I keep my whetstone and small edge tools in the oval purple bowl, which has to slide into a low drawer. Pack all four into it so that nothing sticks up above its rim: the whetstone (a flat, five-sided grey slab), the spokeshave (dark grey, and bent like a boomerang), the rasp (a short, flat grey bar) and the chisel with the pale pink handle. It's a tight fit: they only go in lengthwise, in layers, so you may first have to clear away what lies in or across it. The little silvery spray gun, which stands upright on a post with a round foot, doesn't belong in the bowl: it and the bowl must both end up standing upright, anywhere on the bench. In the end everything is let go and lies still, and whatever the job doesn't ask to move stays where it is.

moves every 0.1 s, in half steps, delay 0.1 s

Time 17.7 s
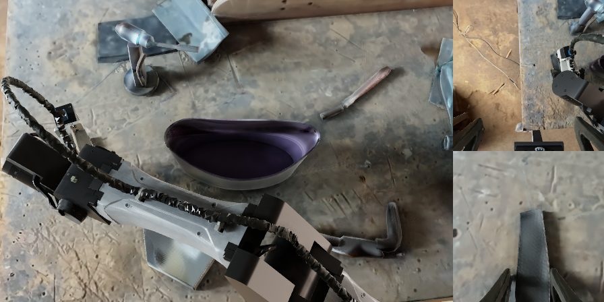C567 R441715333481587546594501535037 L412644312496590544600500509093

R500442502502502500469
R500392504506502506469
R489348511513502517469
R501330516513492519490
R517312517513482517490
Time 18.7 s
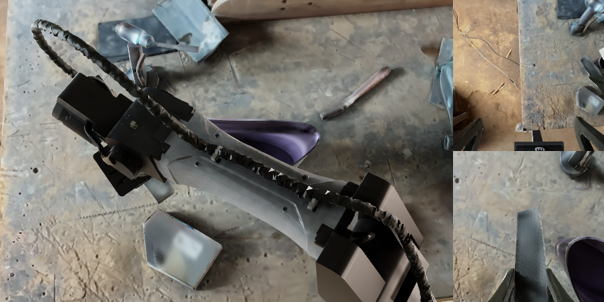C567 R467692329481594528578497562032 L412644312496590544600500509093

R566450532514392525490
R566446528516388525490
R576446525517386523490
R564446522517400521490
R553456513517414517490
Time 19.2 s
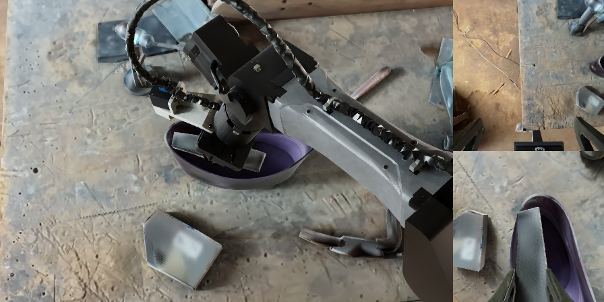C567 R492692334468594506532505595032 L412644312496590544600500509093

R516460503515438517490
R490460501515460517490
R476460504513476517490
R475460512513486517490
R477460514513492517490
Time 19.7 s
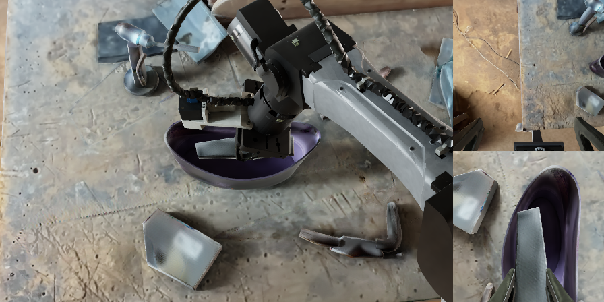C567 R499691333466594496504506600032 L412644312496590544600500509093

R475460516513494517490
R477462517513498515490
R481468517511500511490
R487478515508500507490
R491488511504500504490
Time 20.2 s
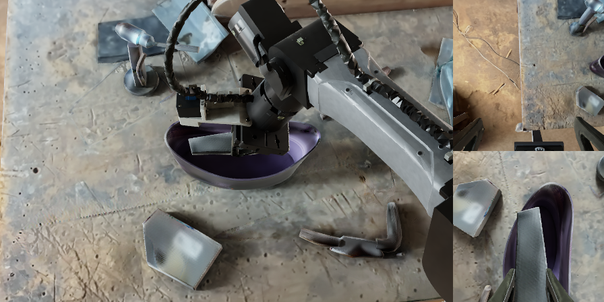C567 R497687334460592499500502600032 L412644312496590544600500509093

R496496506
hold
hold
R502504500
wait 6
R500504500
R502518502502500494490
R504532502501502490490
R504558502501502490490
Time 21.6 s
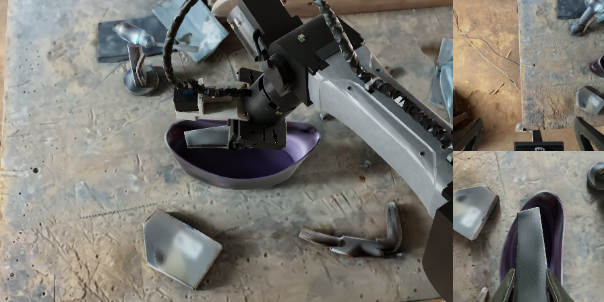C567 R496686335459591501500500600032 L412644312496590544600500509093

R504584502501500490490
R504600500499500490490
R502596502499502492490
R498582506502502494490
R498570506
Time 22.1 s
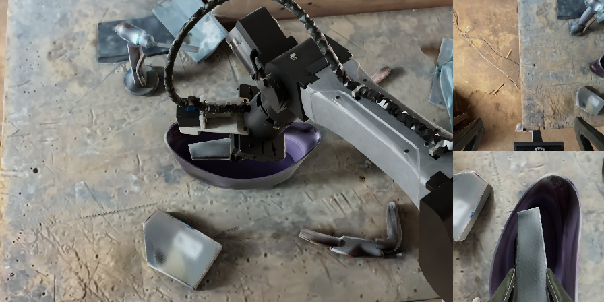C567 R497696335461592500500500600032 L412644312496590544600500509093

R498562504
R502558502
R504554498
R504552498498500494490
R506550496498500494490
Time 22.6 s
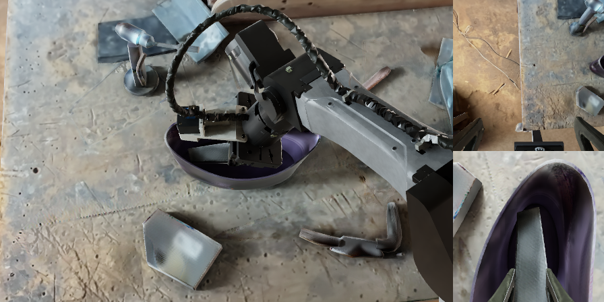C567 R496702336460592502500498600032 L412644312496590544600500509093

R506550494498500494490
R507552492497502492490
R508546494497502492490
R508542494497502492490
R508536494497500492490
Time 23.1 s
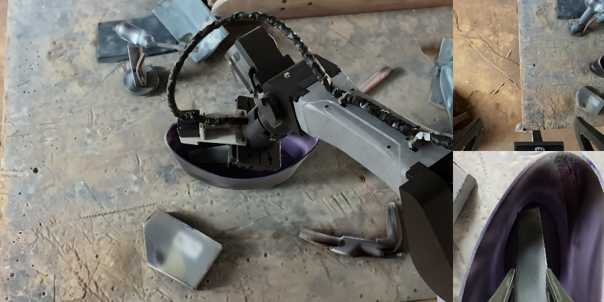C567 R496705336460592503500497600032 L412644312496590544600500509093

R507536492495500492490
R507534490495500492490
R507534490495502492490
R507530490496502494490
R506518494
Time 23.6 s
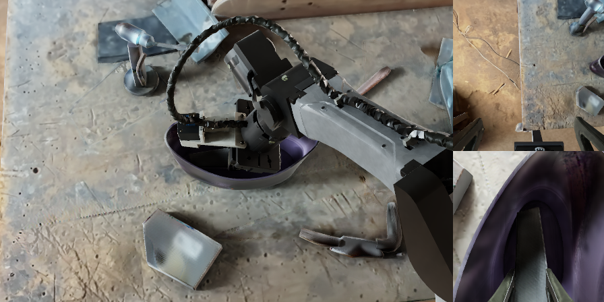C567 R496708336461592502500498600032 L412644312496590544600500509093

R504508500
hold
R504502498
R504502498
R504502498
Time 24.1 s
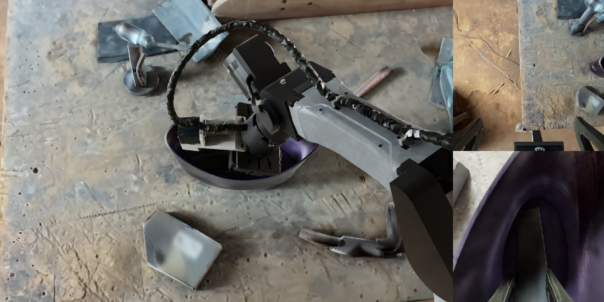C567 R496709336462592502500498600032 L412644312496590544600500509093

R504502498
R504502498
R504502498
R502502498
R502502498
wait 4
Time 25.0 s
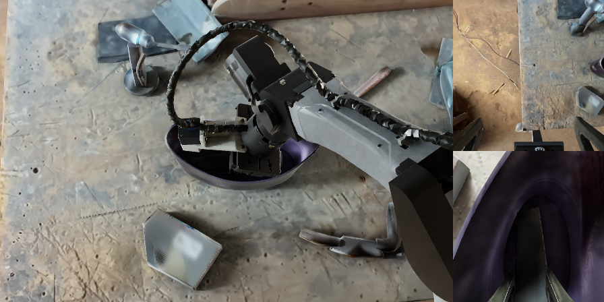C567 R496710335463593501501499600032 L412644312496590544600500509093

R500498498500498500514
R500498500500498500506
R500466500500500500505
R500434500
R498382500
R498338500
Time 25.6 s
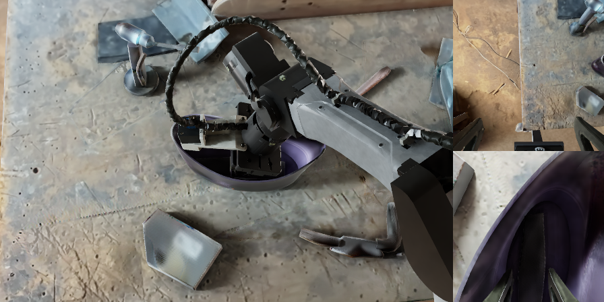C567 R497708335464593500501501600038 L412644312496590544600500509093

R513324509506516502500
R533332510504534500500
R561396516500562494500
R580454529495584490500
R591496542493600488500
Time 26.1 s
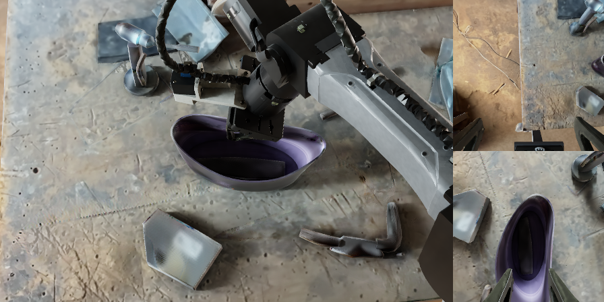C567 R498682339463593507517499599038 L412644312496590544600500509093

R592514552495608490500
R584512561499610492500
R580502567506612496500
R577496571508612497500
R579502569508612497500
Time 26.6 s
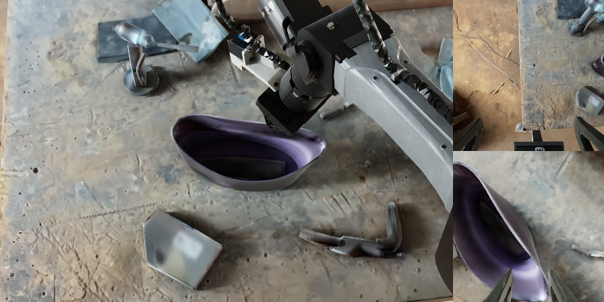C567 R515688345481597516572502570038 L412644312496590544600500509093

R581508569504612496500
R583518569502612496500
R581522569500614496505
R582518567500614498505
R582512565502612498500
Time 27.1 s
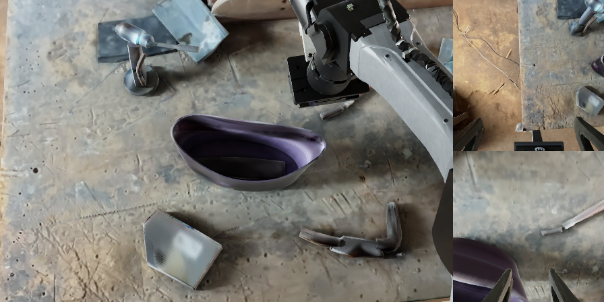C567 R529693355497598520600501510040 L412644312496590544600500509093

R584510561500612498500
R586514557500612498500
R588516553498612498500
R577514541498596498500
R564510532500580498500
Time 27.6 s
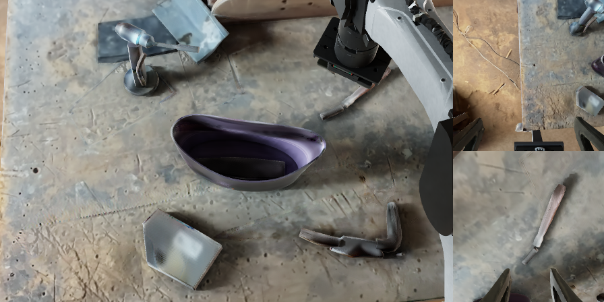C567 R542698367507599514584502446042 L412644312496590544600500509093

R543500515500552496500
R527492508502530494500
R516490507503514492500
R514490507503508492500
R514492507503506492500
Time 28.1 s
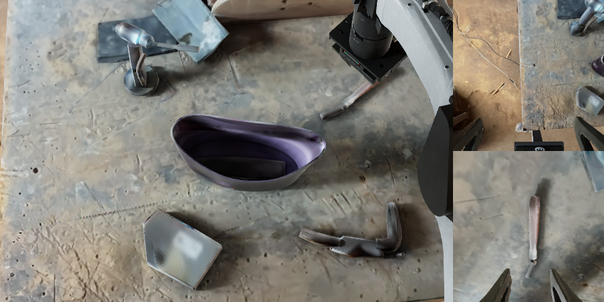C567 R547700369509599509567501425042 L412644312496590544600500509093

R513492509505504492500
R513494509506502494500
R508496507504500496500
R504496506
R502496506
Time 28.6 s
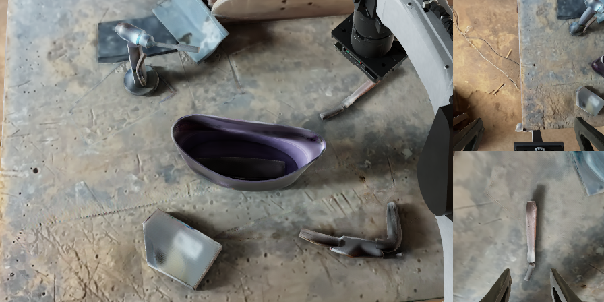C567 R549699369513599510565499424042 L412644312496590544600500509093

R500498504
R500498504
hold
hold
hold
hold
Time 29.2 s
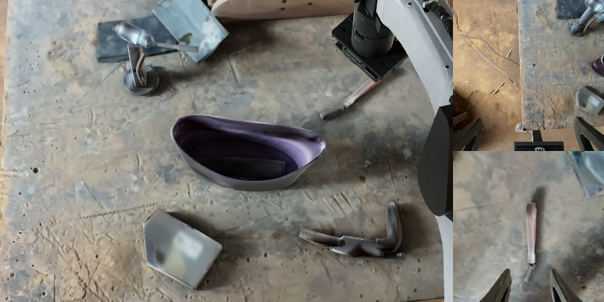C567 R549699370513599511565500424042 L412644312496590544600500509093

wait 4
R498518498
R500534498
R500554496498498498500
R498556498
R498550502
R496538504
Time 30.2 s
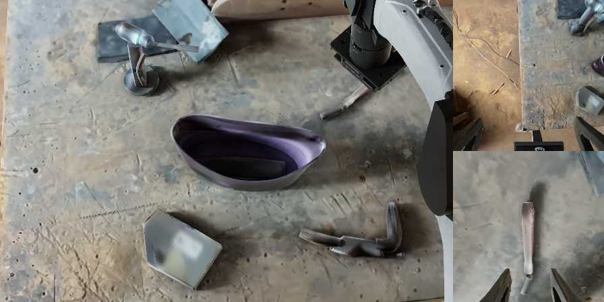C567 R550706369514599509565498424042 L412644312496590544600500509093

R496534504
R496530504
R498532500
R500532498
R500532498
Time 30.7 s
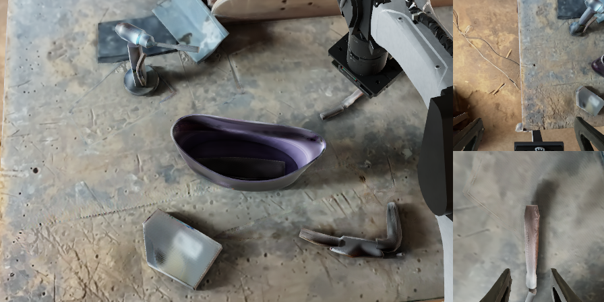C567 R549711370513599511565500424042 L412644312496590544600500509093

R500530496
R500532496
R500536494
R500530494
R499528492
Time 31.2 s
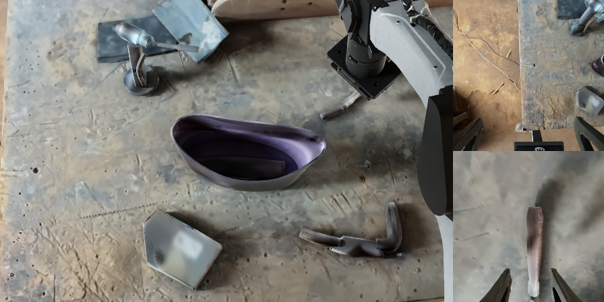C567 R549713370513598513566501424042 L412644312496590544600500509093

R499524490494498498500
R501524490494498498500
R501524490494498498500
R501524490494498498500
R501520490
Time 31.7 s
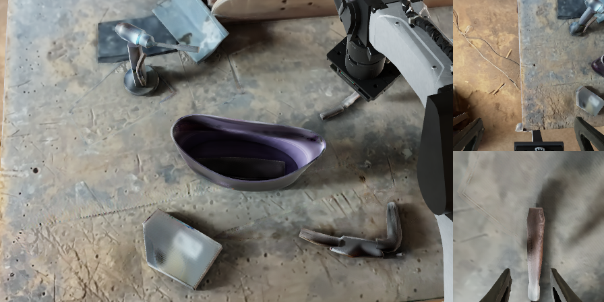C567 R549714370513598512566501425042 L412644312496590544600500509093

R500512494
R500504498
hold
hold
R498502498500500500460
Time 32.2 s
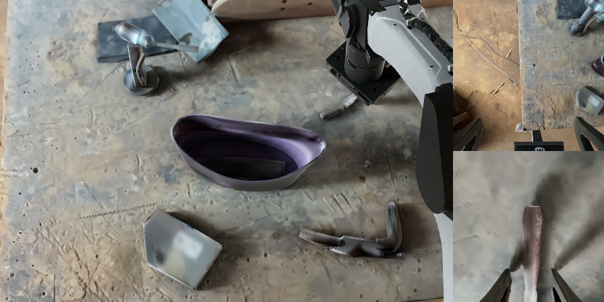C567 R549716369513599511566499425042 L412644312496590544600500509093

R498502498500500500460
R500502498500500500481
R500500496498500500488
R500502496498500500488
R500502498498500500488
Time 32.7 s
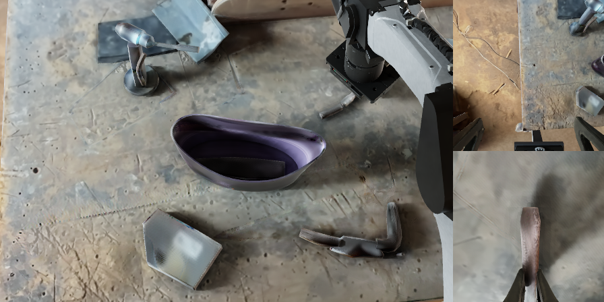C567 R549716370513598512566500425014 L412644312496590544600500509093

R500468496
R500436496
R498382496500498500490
R494338502504496500490
R473330488502468498490
R456344463496442494490
